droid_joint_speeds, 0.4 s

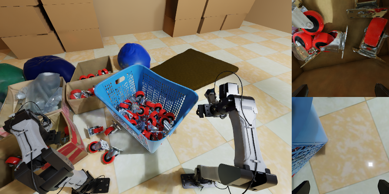R joints -13 78 98 -83 -7 -11, 279 -350 297, 46 2 -89, 1 -100 -2, 92. L joints 46 85 84 -83 -9 29, 167 523 196, -4 20 -98, 30 -93 -20, 91. Camera -90 13 833, 68 -4 -73, -4 -100 1

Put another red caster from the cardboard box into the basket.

[0.00, 0.00, 0.00, 0.00, 0.00, 0.00, 0.00, -0.03, 0.04, -0.10, 0.05, -0.07, 0.05, 0.00]
